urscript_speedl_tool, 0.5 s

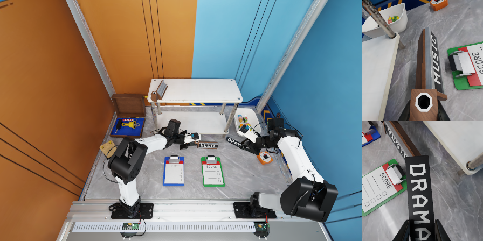R 338 687 420, -50 79 35, 57 -1 82, 31. L 93 752 479, 85 50 15, -2 32 -95, 27. Camera 863, 1 76 65, 100 -1 0

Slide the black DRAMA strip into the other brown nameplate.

speedl(in_tool([0.000, 0.000, 0.000, 0.00, 0.00, 0.00]), a=5) # right
rq_move(255) # right
speedl(in_tool([-0.040, -0.009, 0.086, -0.16, -0.02, -0.38]), a=5) # left
rq_move(255) # left
